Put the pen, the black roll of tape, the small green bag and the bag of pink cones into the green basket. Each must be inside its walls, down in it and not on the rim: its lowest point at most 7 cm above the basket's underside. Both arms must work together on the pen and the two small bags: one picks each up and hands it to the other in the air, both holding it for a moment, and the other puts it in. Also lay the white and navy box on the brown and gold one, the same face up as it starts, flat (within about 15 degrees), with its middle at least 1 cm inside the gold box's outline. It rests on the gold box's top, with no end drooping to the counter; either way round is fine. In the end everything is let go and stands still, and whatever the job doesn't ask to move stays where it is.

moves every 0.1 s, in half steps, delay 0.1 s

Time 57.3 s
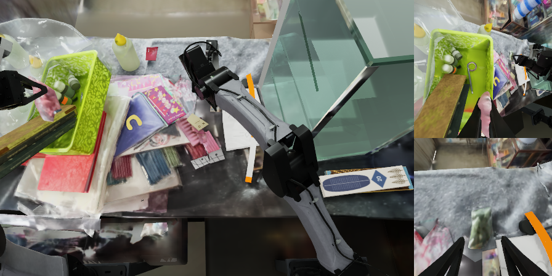C567 R508674374511573567599495489063 L409625332541575552590456492010

R496496502
R498498502
hold
R498496502
R496496500
R498496502
R498496502
R500510508 L504518500496502500491
R499524512 L510536499492504502491
R499538512 L518570497484508501491
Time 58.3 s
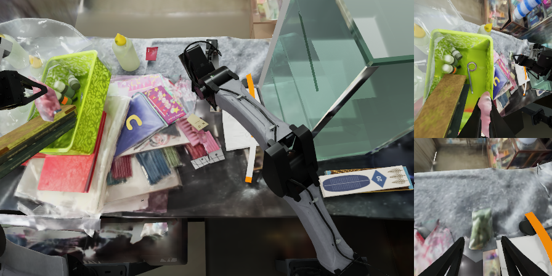C567 R507674374511573567599496488063 L409625332541575552590456492010

R499542514 L524604495476512503491
R499534516 L528624497474514503491
R499526516 L524630499478512505491
R501524514 L516612499486506507491
R503524512 L512592501494504508491
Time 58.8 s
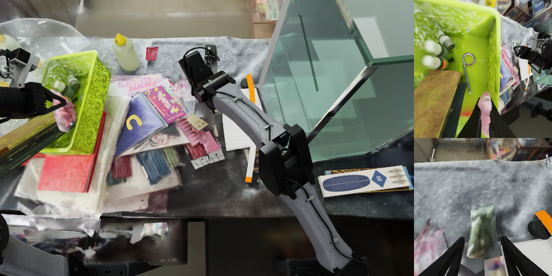C567 R507680375511573567599495488063 L414642331546580539588453492010

R505528510 L506566504498502508491
R506534506 L504546504500500506491
R508534504 L500530502500500506491
R508530502 L502526498
R506524500 L502522496496500504491
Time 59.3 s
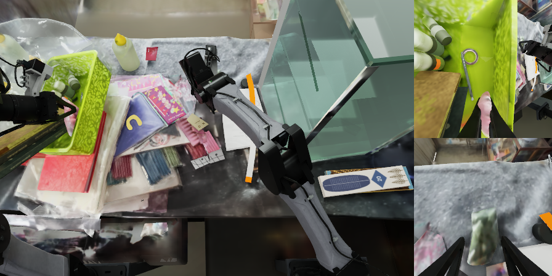C567 R507682376511572568599497488063 L415648332545580540589455491010

R506522500 L502524494494500504491
R506522500 L502524492494498504491
R506516500 L502524492494500504491
R502506502 L502520492494498504491
L500510496
